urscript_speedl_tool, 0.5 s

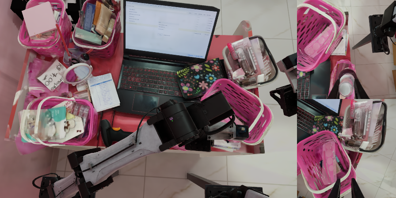R 358 591 186, -19 87 45, 93 1 37, 19. L 154 613 64, 48 88 -7, -12 -1 -99, 24. Camera 860, -3 96 28, 100 3 0

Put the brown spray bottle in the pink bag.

speedl(in_tool([0.000, 0.000, 0.000, 0.00, 0.00, 0.00]), a=5) # right
rq_move(203) # right
speedl(in_tool([-0.034, -0.001, 0.057, -0.01, 0.00, -0.01]), a=5) # left
rq_move(207) # left
